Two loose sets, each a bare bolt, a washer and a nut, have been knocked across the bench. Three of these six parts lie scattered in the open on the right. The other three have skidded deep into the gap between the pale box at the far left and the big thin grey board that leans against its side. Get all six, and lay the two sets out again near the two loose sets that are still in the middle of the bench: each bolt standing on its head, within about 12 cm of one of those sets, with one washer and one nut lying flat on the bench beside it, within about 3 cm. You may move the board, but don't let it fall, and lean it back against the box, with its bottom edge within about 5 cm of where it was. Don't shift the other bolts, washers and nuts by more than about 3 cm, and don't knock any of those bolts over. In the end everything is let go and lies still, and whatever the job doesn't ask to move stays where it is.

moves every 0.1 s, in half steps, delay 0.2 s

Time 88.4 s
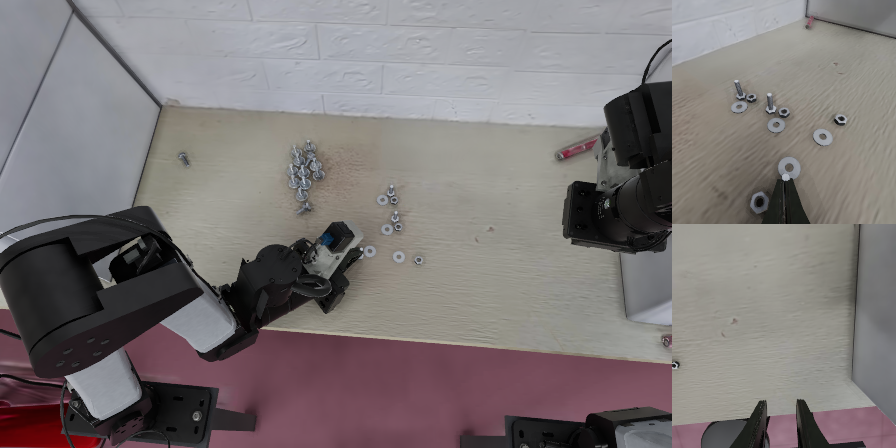C565 R571642310505597524598499480023 L501672315574540555560501420003

L504496496
L504496496
L504496496
L503498497
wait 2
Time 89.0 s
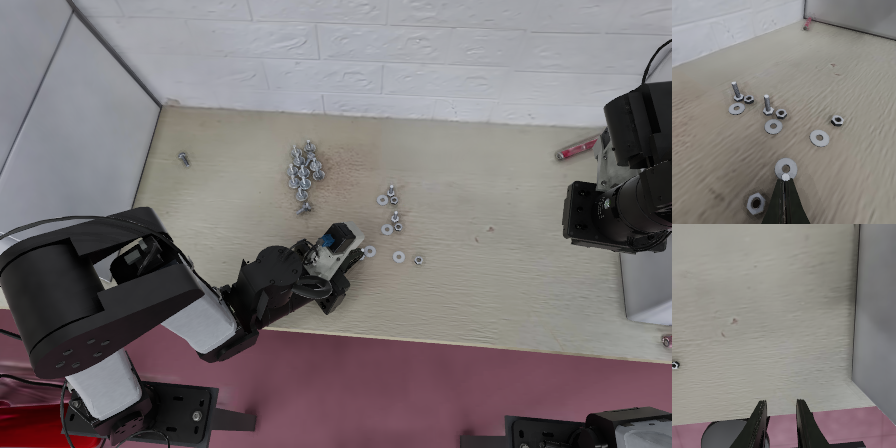C565 R571642310505597524598499480023 L501672315574539555559501419003

hold
L511478509504500496526
L521456516507500490526
L518432513507500490513
L514404509509500489500
L490396507507494487500
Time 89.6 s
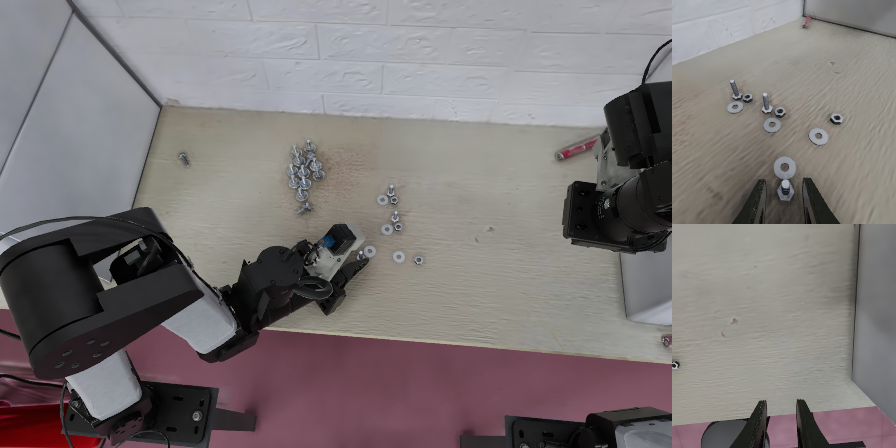C565 R571642310505597524598499480023 L501672314574540554559501419028

L467408504507488487500
L430432531500466492500
L397456560492444497500
L372458592487424495500
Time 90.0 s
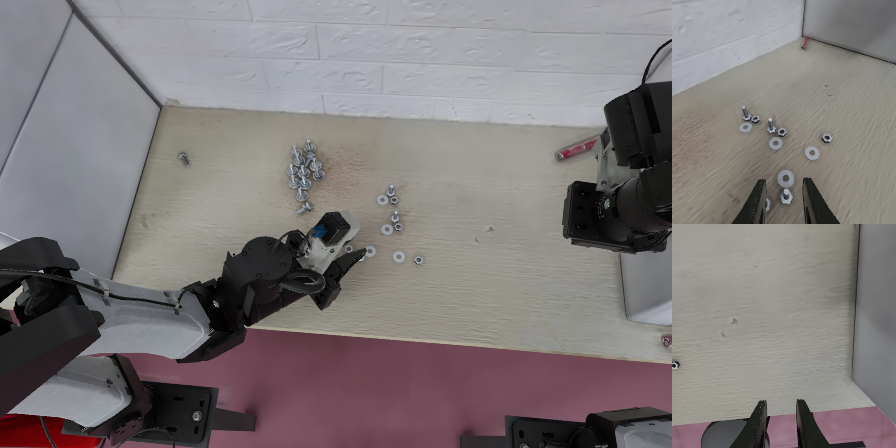C565 R571642310505597524598499480023 L499660314574538556560501420028

L356454607487410493500
L361452609492408491500
L369444609497410489500
L393444594505424487500
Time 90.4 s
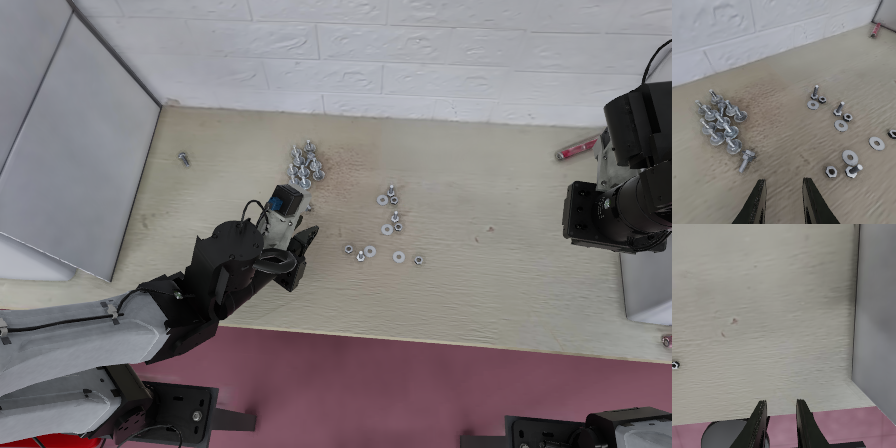C565 R571642310505597524598499480023 L479659323548548573584500445028

L412450576506438489500
L407460576506436492500
L389470584504430493500
L366482598504416496500
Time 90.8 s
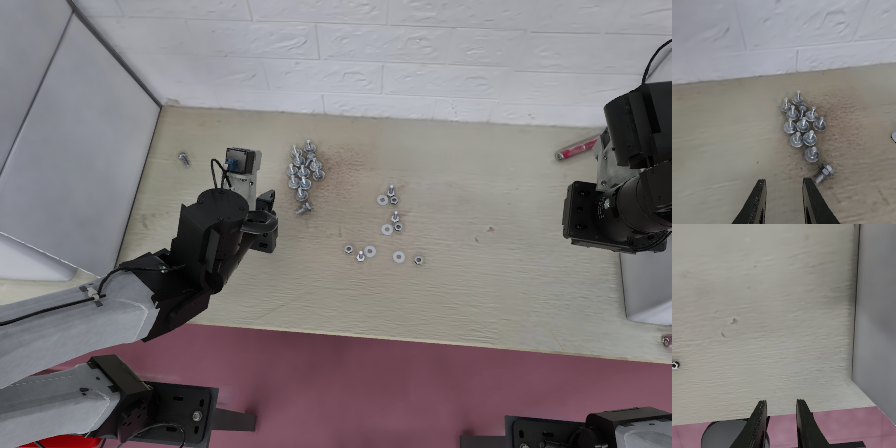C565 R571642310505597524598499480023 L463656336520550584598499478028

L351490602504410499500
L349496597507410499500
L352498592510412499500
L385512568508432500500
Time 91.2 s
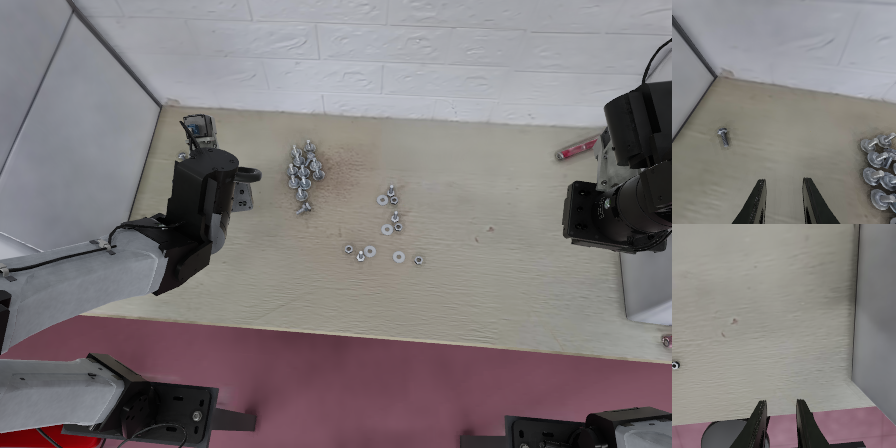C565 R571642310505597524598499480023 L443658350485552584599501517028

L416526548508452500500
L449534527508472500500
L466540519507482499500
L476522512504488499500
